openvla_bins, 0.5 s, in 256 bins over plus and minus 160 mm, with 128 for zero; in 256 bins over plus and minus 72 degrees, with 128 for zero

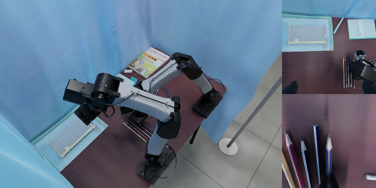R -3 149 1124, 1 61 79, 66 -60 45, 6. L -181 51 802, -29 18 94, 66 -68 33, 94. Camera 1005, -1 -60 -80

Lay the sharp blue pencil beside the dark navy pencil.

126 128 129 128 128 128 0 128 128 128 128 128 128 255
